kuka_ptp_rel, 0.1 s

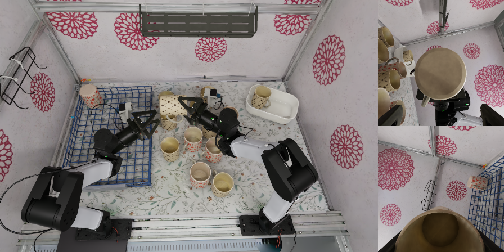R joints 30 101 50 58 -26 82, 389 6 265, 55 83 13, 24 -1 -97, 77. L joints -13 86 28 69 42 -87, 338 106 254, 55 -82 14, -24 0 97, 91. Camera -104 0 913, 52 -2 -85, -3 -100 1

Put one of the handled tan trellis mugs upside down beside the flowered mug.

R: PTP_REL {A1 -0.01, A2 -0.02, A3 -0.06, A4 0.01, A5 -0.01, A6 0.00}
R: GRIP(35.9)
L: GRIP(91.8)
